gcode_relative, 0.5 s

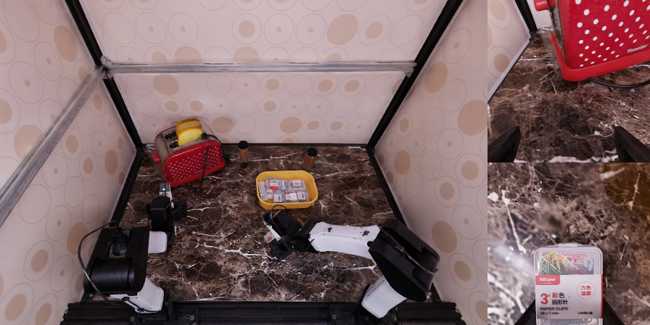R 225 -69 19, 28 19 -94, 58 -81 1, 49. L 375 348 76, 85 22 -47, 18 -97 -14, 94. Camera -123 64 895, 65 -1 -76, 0 -100 0

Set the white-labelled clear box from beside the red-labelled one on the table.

T1 G91 G1 X0.0 Y0.0 Z0.0 A0.0 B0.0 C0.0 S37.6
